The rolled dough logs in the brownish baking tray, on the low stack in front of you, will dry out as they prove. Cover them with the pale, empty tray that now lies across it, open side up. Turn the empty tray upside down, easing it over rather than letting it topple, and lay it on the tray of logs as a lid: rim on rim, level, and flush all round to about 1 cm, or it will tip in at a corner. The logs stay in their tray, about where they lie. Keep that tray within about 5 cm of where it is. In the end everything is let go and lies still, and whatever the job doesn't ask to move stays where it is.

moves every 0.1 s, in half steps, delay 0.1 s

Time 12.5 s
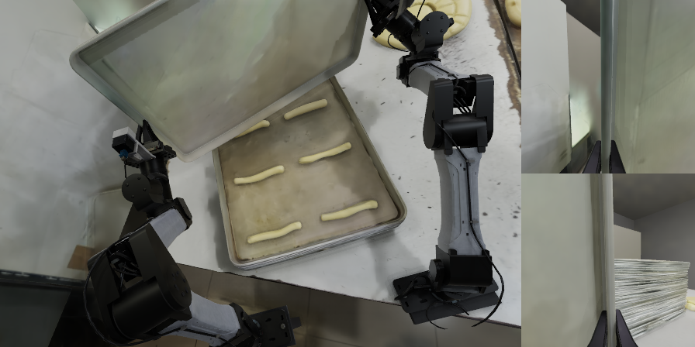C559 R542602429438454564573497568008 L398604354480465592597503522008

R489512506503506507492 L495508497504490501493
R491512506501506506492 L494508499500492500493
R493512507497504504492 L495508503
R494510509 L497508504
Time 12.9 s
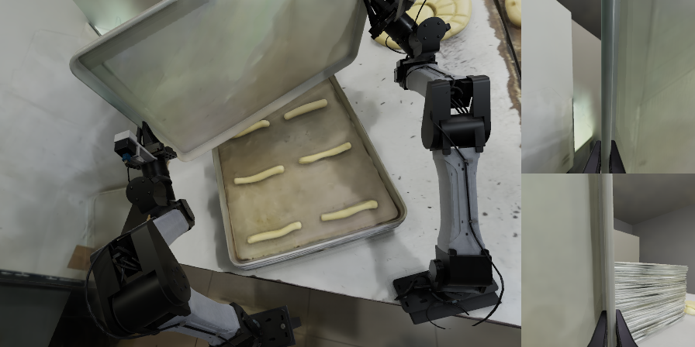C559 R541602429440451564574496567008 L398604353478463590597503525009

R494510509 L495508503
R494510509 L497508504
R494510509 L497508504
R496510509 L497508504
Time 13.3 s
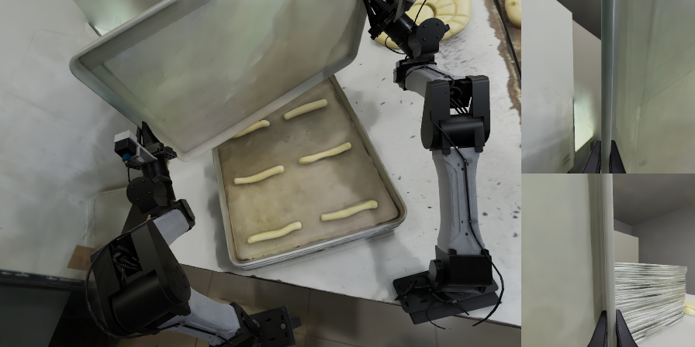C559 R541602429441451564575497567009 L398604353477462590597503526009

R496510507 L497508504
R496510507 L499508504
R496510507 L499508504
R496510507 L499508504
